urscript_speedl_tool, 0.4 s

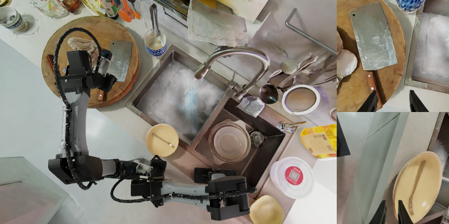R -56 895 -34, -10 82 57, 21 -54 81, 19. L -245 742 300, 20 87 45, 91 0 -41, 46. Camera 952, 0 98 20, 100 0 0

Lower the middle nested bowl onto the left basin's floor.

speedl(in_tool([-0.138, 0.132, -0.022, 0.04, -0.41, 0.94]), a=5) # right
rq_move(199) # right
speedl(in_tool([0.000, 0.000, 0.000, 0.00, 0.00, 0.00]), a=5) # left
rq_move(129) # left
